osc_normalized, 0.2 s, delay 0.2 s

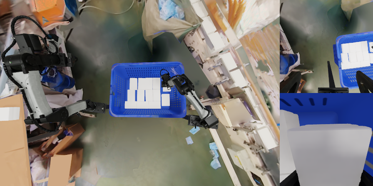R 329 -194 503, 14 -8 -99, 10 -99 9, 83. L 271 475 1177, 46 -1 -89, 0 -100 2, 94. Camera 59 -3 1757, 11 8 -99, 13 -99 -6

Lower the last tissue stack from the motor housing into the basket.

[-0.018, 0.031, -0.146, 0.007, -0.005, -0.002, -0.54, 0.122, -0.133, -0.166, 0.039, 0.076, -0.200, -1.00]
